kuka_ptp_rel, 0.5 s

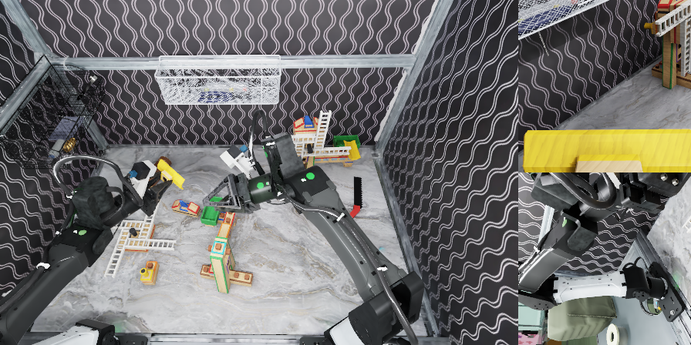R joints 29 87 92 -46 -66 31, 238 -2 370, -18 95 -26, 36 -18 -91, 69. L joints -5 65 47 6 24 19, 363 158 290, 79 -58 -21, -62 -76 -21, 31. Camera -101 -108 914, 62 1 -79, 1 -100 -1

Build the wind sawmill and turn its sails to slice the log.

R: GRIP(70.3)
L: PTP_REL {A1 -5.33, A2 -2.26, A3 -6.52, A4 14.37, A5 3.37, A6 -5.66}
L: GRIP(0.2)
